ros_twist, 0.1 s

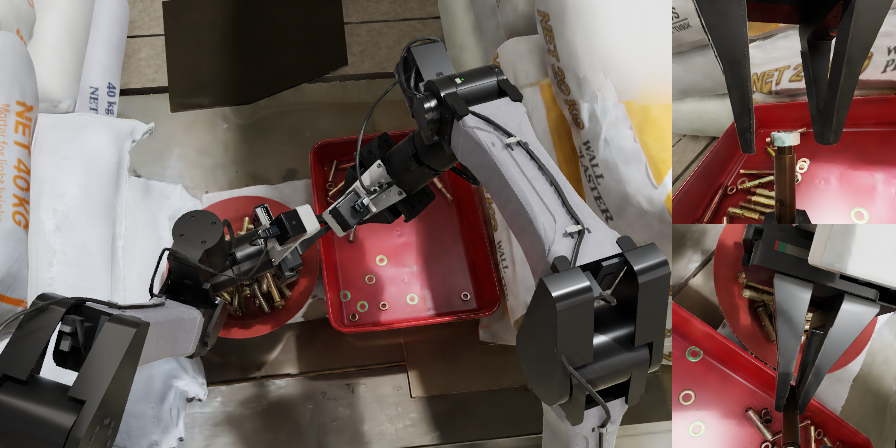R 404 -69 256, -2 60 -80, 76 53 37, 35. L 405 -33 217, 38 -92 -12, -90 -33 -28, 9. Camera 52 -21 934, 44 -3 -90, -10 -99 -2

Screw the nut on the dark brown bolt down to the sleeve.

right_twist: {linear: {x: -0.001, y: 0.002, z: 0.016}, angular: {x: 0.04, y: -0.02, z: 0.01}}
right_gripper: {position: 0.035}
left_twist: {linear: {x: -0.003, y: -0.001, z: 0.000}, angular: {x: 0.00, y: 0.00, z: 0.00}}
left_gripper: {position: 0.000}
